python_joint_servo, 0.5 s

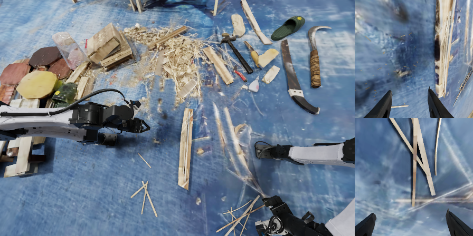R joints 159 93 63 -61 -1 42, -260 -396 71, 0 -2 -100, 89 46 -1, 92. L joints -77 67 45 -36 3 -71, 58 199 127, 8 -55 -83, -14 -83 53, 45. Camera -82 -2 722, 32 7 -94, 8 -100 -4
right.servo_j([2.778, 1.629, 1.104, -1.057, -0.015, 0.730])
right.gripper.move(0.092)
left.servo_j([-1.350, 1.165, 0.789, -0.621, 0.045, -1.239])
left.gripper.move(0.045)

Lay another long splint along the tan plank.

right.servo_j([2.786, 1.642, 1.095, -1.054, 0.004, 0.746])
